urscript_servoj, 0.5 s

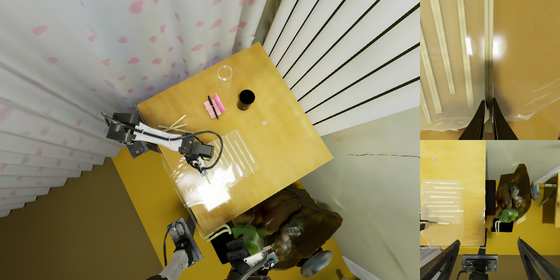R joints -13 77 99 -84 -6 -12, 278 -357 307, 48 0 -88, 1 -100 1, 92. L joints -42 111 74 -44 13 50, 266 27 30, -2 -27 -96, -100 5 1, 11. Camera 295 -54 1004, 8 14 -99, 87 -49 0
servoj([-0.2317, 1.3478, 1.7207, -1.4576, -0.0967, -0.2143]) # right
rq_move(0) # right
servoj([-0.7288, 1.9378, 1.2947, -0.7709, 0.2259, 0.8763]) # left
rq_move(226) # left

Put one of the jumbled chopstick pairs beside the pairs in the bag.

servoj([-0.7296, 1.9401, 1.3345, -0.7711, 0.2018, 0.8511]) # left
rq_move(243) # left
